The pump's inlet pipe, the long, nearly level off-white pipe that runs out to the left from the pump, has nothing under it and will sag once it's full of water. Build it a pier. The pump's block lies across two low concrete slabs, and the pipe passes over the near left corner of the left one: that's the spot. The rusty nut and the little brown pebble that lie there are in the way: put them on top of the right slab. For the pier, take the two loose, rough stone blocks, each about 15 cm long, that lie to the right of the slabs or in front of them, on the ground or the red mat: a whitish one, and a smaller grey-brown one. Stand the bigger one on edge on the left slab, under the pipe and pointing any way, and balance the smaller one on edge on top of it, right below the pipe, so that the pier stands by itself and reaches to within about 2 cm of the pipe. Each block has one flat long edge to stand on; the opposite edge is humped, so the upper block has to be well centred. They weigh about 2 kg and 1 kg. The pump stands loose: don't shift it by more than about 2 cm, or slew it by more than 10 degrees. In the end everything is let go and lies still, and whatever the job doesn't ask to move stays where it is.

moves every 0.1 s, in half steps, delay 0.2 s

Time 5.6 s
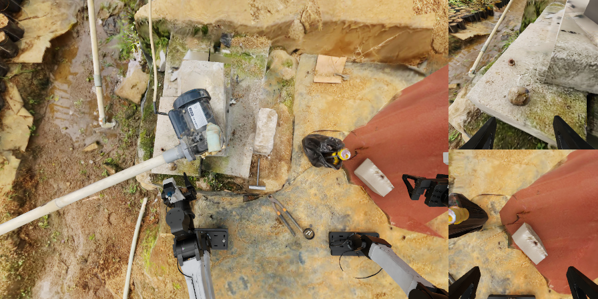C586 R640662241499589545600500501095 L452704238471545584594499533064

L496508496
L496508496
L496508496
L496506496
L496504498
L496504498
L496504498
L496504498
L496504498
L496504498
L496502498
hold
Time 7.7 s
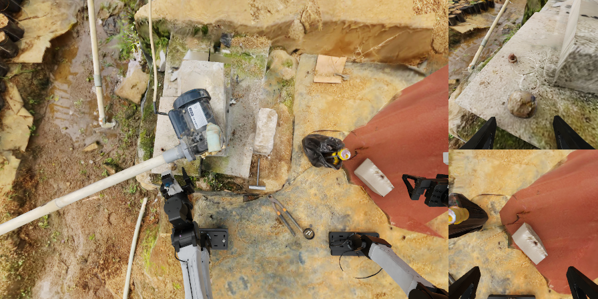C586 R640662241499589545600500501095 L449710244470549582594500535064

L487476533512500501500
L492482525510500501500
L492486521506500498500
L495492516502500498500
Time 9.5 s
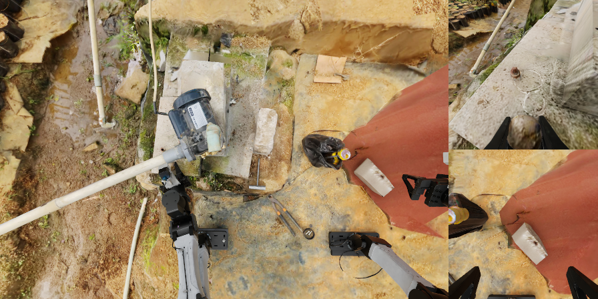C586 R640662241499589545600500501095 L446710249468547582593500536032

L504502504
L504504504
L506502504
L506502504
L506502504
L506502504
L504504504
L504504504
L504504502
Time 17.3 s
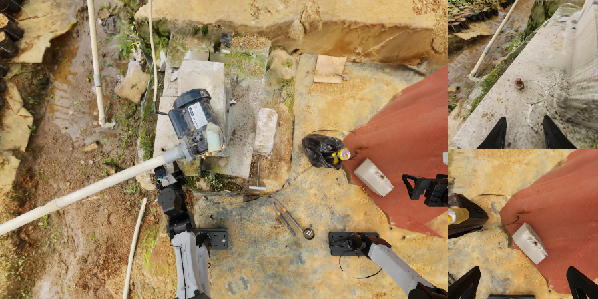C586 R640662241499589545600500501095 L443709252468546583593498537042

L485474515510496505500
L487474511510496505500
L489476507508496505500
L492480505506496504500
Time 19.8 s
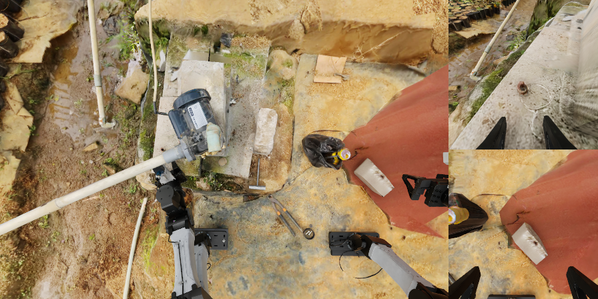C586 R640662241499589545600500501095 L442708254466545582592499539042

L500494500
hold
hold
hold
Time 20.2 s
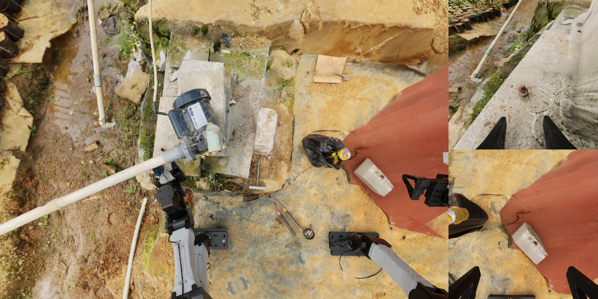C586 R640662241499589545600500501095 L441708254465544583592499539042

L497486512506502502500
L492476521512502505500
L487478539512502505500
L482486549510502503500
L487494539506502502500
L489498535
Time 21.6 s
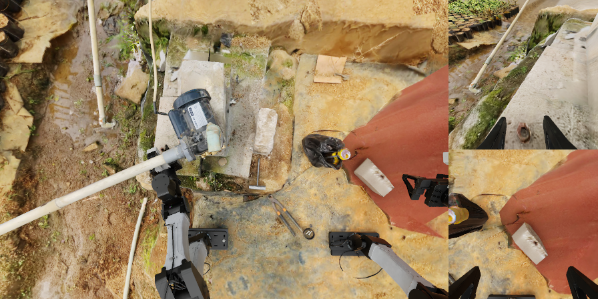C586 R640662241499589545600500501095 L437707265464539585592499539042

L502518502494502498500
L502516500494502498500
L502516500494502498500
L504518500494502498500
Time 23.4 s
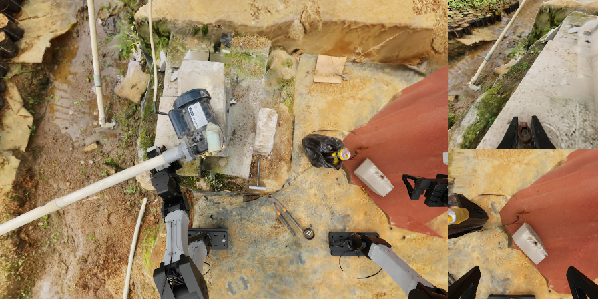C586 R640662241499589545600500501095 L436709266465541584592499539017

L504506498
L504506498
L504506498
L504506498
L502506498
L500506498
L500506496
L502506498
L502506498
L502506498
L500506496
L505514484490502497490
L512522473484502495490
L530518450480508496490
L548514430478512498490
L543516435480512498490
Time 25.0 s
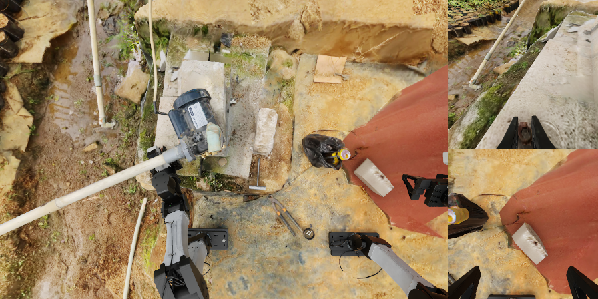C586 R640662241499589545600500501095 L437709264465543583592499539017

L551516438484516503490
L563518439484520505490
L572518434483524507490
L581506446487526507490
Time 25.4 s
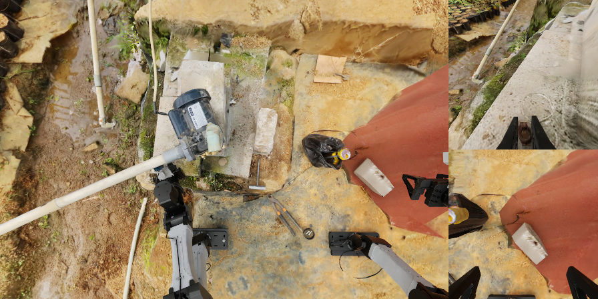C586 R640662241499589545600500501095 L443708254468547582594503535017

L586506457487528507490
L577516466486524505490
L573516472488522503490
L572514478490520499490
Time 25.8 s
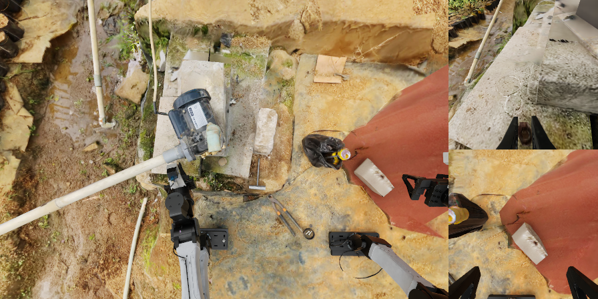C586 R640662241499589545600500501095 L455705249477546586597507522017

L574508482494518498490
L575498488500516496490
L571488492504514494490
L573480496509512493490
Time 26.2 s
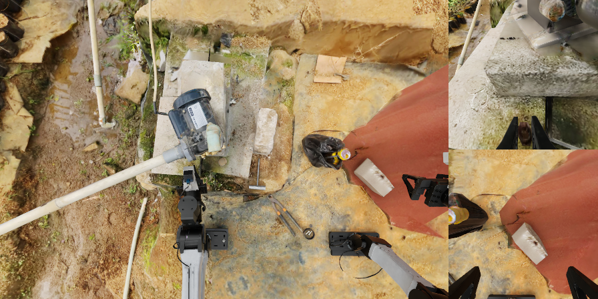C586 R640662241499589545600500501095 L468704248489547588599508508017

L544484498506506495490
L542476501511504493490
L548464506515504489490
L565450511519508488490
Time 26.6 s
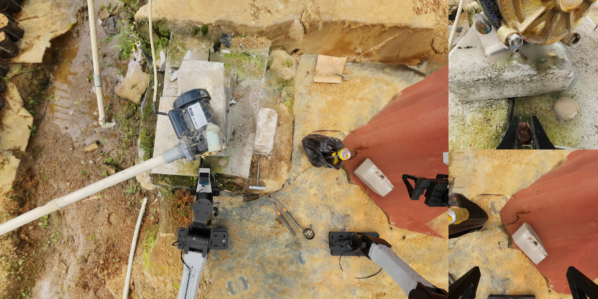C586 R640662241499589545600500501095 L481702247500545589600505497017

L557450513519506488490
L557454515519504486490
L565458513517504483490
L579462511517508483490
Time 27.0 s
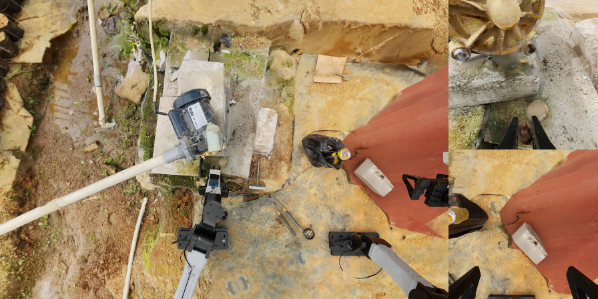C586 R640662241499589545600500501095 L491700247508542591599502490017

L555462511515504485490
L549476512515502485490
L551490512511502485490
L553500510509504487490
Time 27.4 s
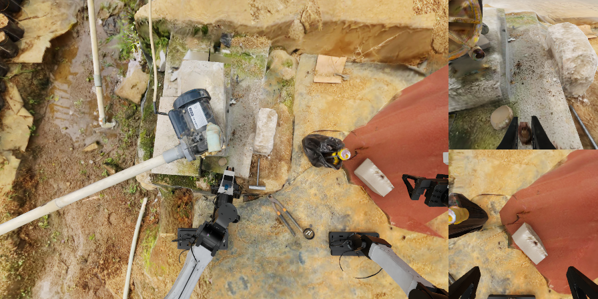C586 R640662241499589545600500501095 L503700247516538591599498483017

L544514508505508492490
L529520510504508496490
L513526509500506500490
L508528503496504502490
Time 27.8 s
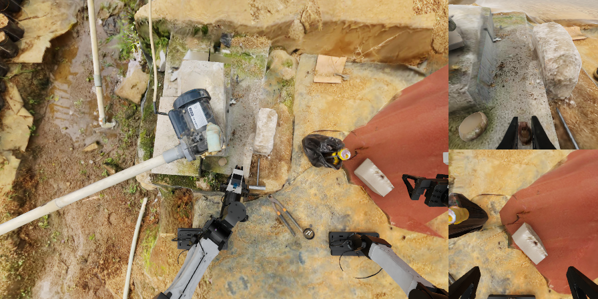C586 R640662241499589545600500501095 L511704249522538590597497478017

L502518498498502502490
L496514496498502502490
L496512496498502502520
L496508496498502502520
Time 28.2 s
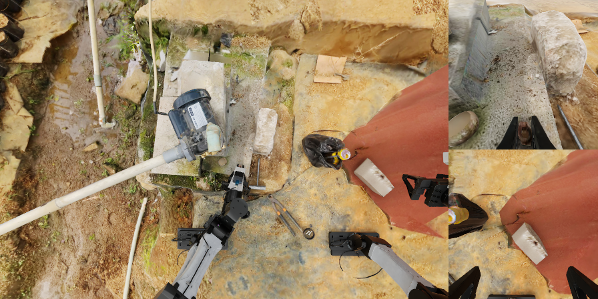C586 R640662241499589545600500501095 L512708249522541589597497477017

L498506498498502502515
L498506498
L498506498
L498504498
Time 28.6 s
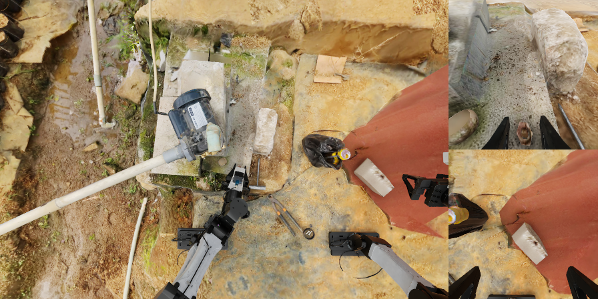C586 R640662241499589545600500501095 L512708249522541588597498477035

L498506498
L498506498
L485514487491498507500
L474524476485494513500
L473498468489494511500
L475466466496492506500
L505420486513492493518
L535390509526494482518
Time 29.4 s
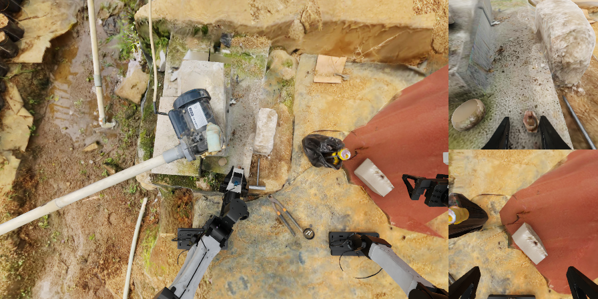C586 R640662241499589545600500501095 L509708245519545587598500479035

L552404530528494482540
L555424543528492482533
L556436551530490482518
L545440542528492482500
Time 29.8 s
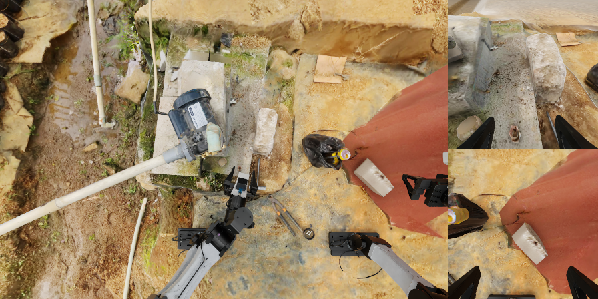C586 R640662241499589545600500501095 L517695248521534592598497479084

L545440544528490482509
L542444546526490482509
L544456546523490486505
L533462537519492488500
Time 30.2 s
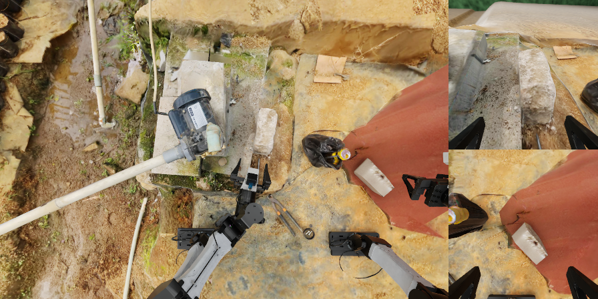C586 R640662241499589545600500501095 L525692254520525595598494481093

L526470528515494491500
L520476520512496495500
L519486516508498497500
L517494511
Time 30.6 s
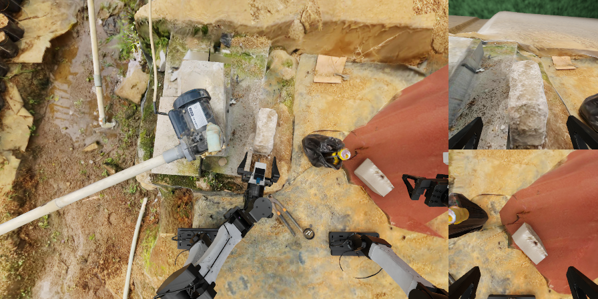C586 R640662241499589545600500501095 L530691259518519596598492484094

L513490511
L511492507502500500500
L508496503500502502500
L508502499498502504500
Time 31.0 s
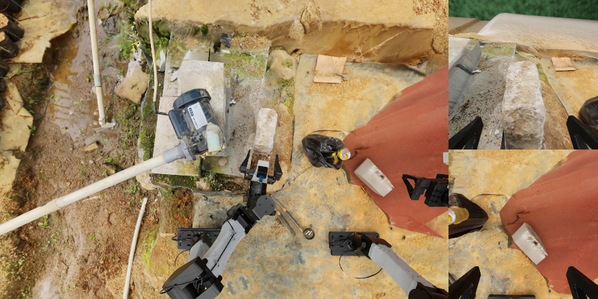C586 R640662241499589545600500501095 L531693260518519597598492484094

L506506498496504506500
L506506498496504506500
L506504498496502506500
L506500498
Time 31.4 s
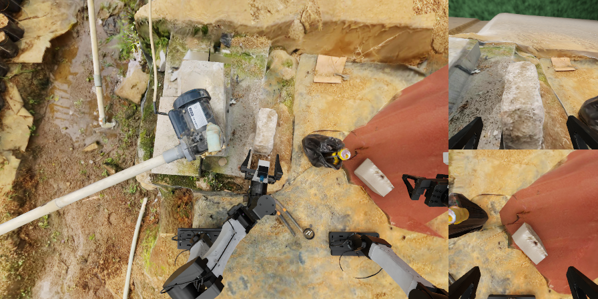C586 R640662241499589545600500501095 L532693260518520596598492483094

L506498500
L506498500
L506496500
L506496500
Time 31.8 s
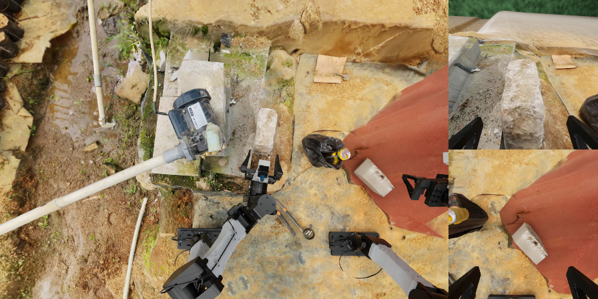C586 R640662241499589545600500501095 L532694260518521596598493483094

L506496500
L506496500
L506496500
L504498498
L504500498
L504500498
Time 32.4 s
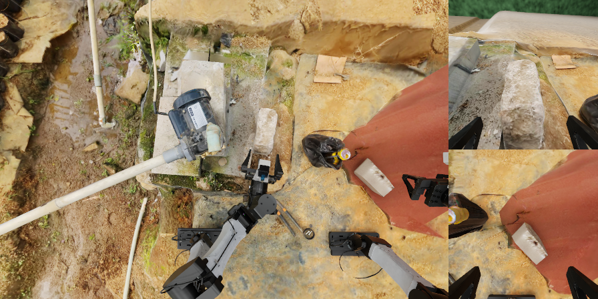C586 R640662241499589545600500501095 L532693260518521596598493483094

L504500498
L504500498
hold
hold
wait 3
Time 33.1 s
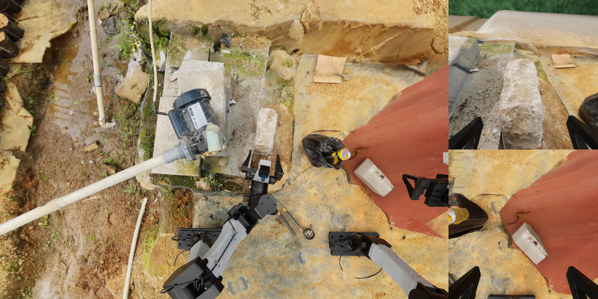C586 R640662241499589545600500501095 L532693260518522596598494483094

L511494511504506496500
L520488520506510495500
L525498542508510495500
L525506562508508497500
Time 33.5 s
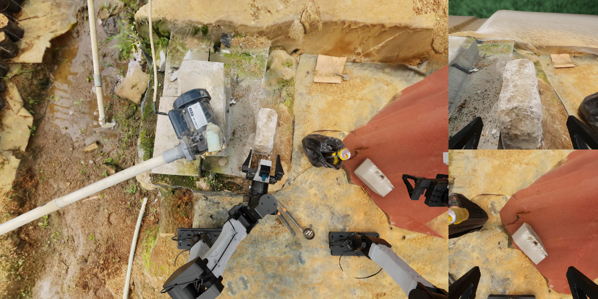C586 R640662241499589545600500501095 L534694260520522596598494481094

L514516573506502497500
L510518571506500497500
L509514561506500495500
L505514557506500495500
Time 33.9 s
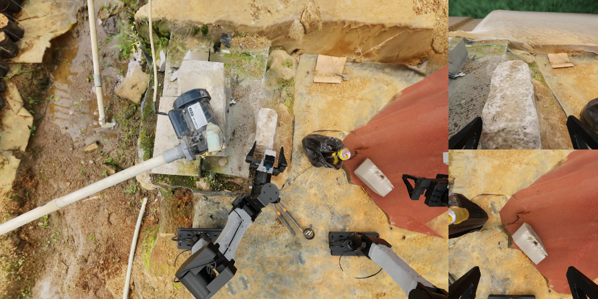C586 R640662241499589545600500501095 L537698270522522595598495479094

L500514546504498496500
L497516540
L494514528502496498500
L490514519500496500500
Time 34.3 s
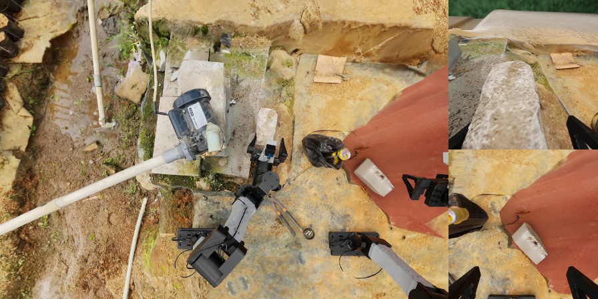C586 R640662241499589545600500501095 L538702277521522595598495480094

L489510511
L489508509
L489508507
L489508507
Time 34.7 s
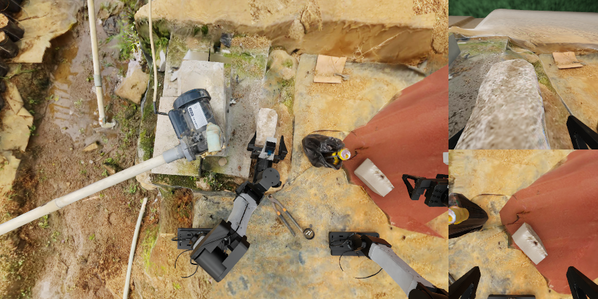C586 R640662241499589545600500501095 L539703279520522595598496480094

L489504507500498498460
L489504507500498498460
L494504505500500498460
L506502502500504496460
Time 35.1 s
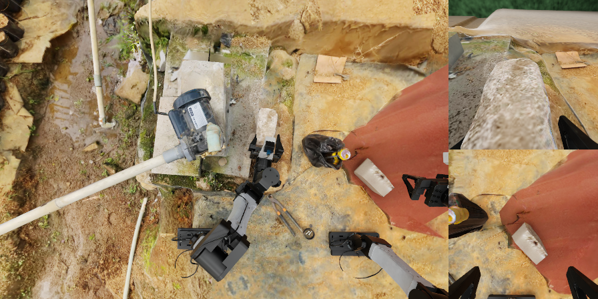C586 R640662241499589545600500501095 L536704280516523596599497484060

L508502501500504496460
L506502500500504496460
L514472505509506489490
L519442512518506481490
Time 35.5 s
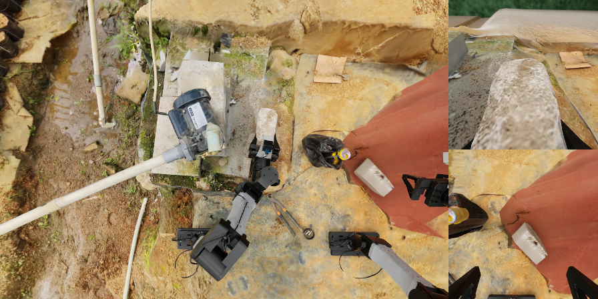C586 R640662241499589545600500501095 L536704280516523596599497484060

L519442510518506481490
L517444511517506483490
L517444511517506483490
L517444511517506483490
L517444511517506483490
L517444511517506483490
L519444510517506483490
L519446510517506483490
L519446510517506483490
L517446509517506483490
L519446510517506483490
L519446510517506483490
L519446510517506483490
L517446509517506483490
L519446510517506483490
L519446510517506483490
L519446510517506483490
L519446510517506483490
L519446510517506483490
L517446509517506483490
L517446509517506483490
L517446509517506483490
L519446510517506483490
L519446510517506483490
L519446510517506483490
L519446510517506483490
L517452507515506485490
L517458507513506485490
L515464507513506487490
L516470505511506489490
L516472505509506489490
L516472505511506489490
L516472505511506489490
L516472505511506489490
L516472505511506489490
L514472505511506489490
L514472505511506489490
L516472505511506489490
L516472505511506489490
L516472505511506489490
L516472505511506489490
L516472505509506489490
L516472505511506489490
L514472505511506489490
L513454507513504487490
L511436509517502485490
L513436509517502485490
L511436509517502485490
L511436511517502485490
L509438511517502485490
L511436511517502485490
L513436509517502485490
L513438509517502485490
L511436509517502485490
L511436511517502485490
L511436511517502485490
L511436511517502485490
L511436509517502485490
L511442509515502487490
L509450507513502487490
L507456507513502489490
L507460507511500491490
L507466507509500493490
L505466506509500493490
L505466506509500493490
L505466506509500493490
L505466506509500493490
L505466506509500493490
L505466506509500493490
L505466506509500493490
L505466506509500493490
L505466506509500493490
L505466506509500493490
L505466506509500493490
L505466506509500493490
L505466506509500493490
L505466506509500493490
L507450509513502489490
L511436509517502485490
L511436509517502485490
L511436509517502485490
L511436509517502485490
L511436509517502485490
L511436509517502485490
L511436509517502485490
L511436509517502485490
L511436509517502485490
L511436509517502485490
L511436509517502485490
L511436509517502485490
L511436509517502485490
L503420508522496482490
L495404510528490478490
L481372508536480473490
L469340508545470466490
L471342508545472466490
L471344508545472466490
L471344510545474466490
L471344510545474466490
L471344510545476466490
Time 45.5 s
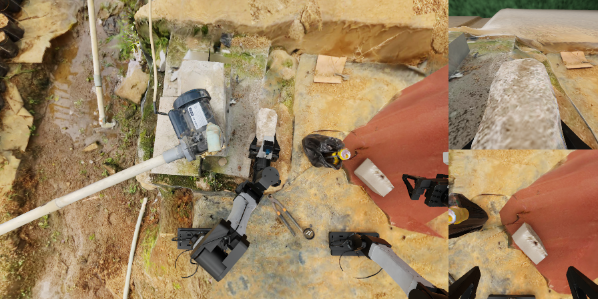C586 R640662241499589545600500501095 L536704280514523596599498486060

L471344510545476466490
L471344510545476466490
L471344510545476466490
L473344510545476466490
L473344510545476466490
L473344510545476468490
L471344510545476468490
L471344510545476468490
L500500500500500500490
hold
L500494500
L498492502
L494466503511494491490
L489438507521490486490
L489440507521490486490
L489440507519490486490
L491440507519492486490
L491440507519492486490
L491440507519492486490
L491440507519492486490
L491440507519492486490
L491442507519492486490
L483444509517488487490
L475448510513484487490
L472448520501484492490
L472446526486482495490
L473442536474484498490
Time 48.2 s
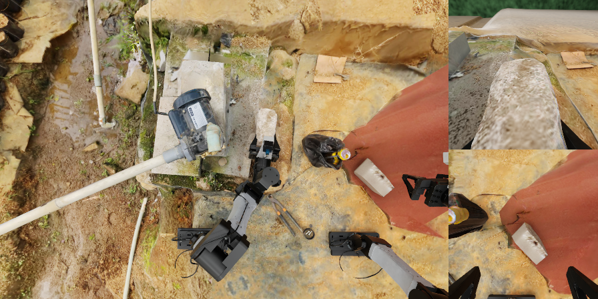C586 R640662241499589545600500501095 L536704280514523596599497486060

L472442544468486499490
L472444550466488501490
L471448556466488501490
L471442564468490499490
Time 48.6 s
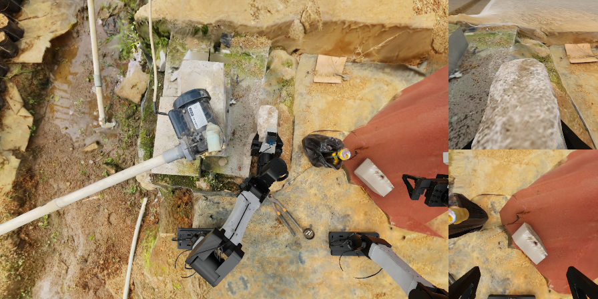C586 R640662241499589545600500501095 L537701282511539592599498489060

L500500500500500500490
L500500500500500500490
L492500505
L493496509
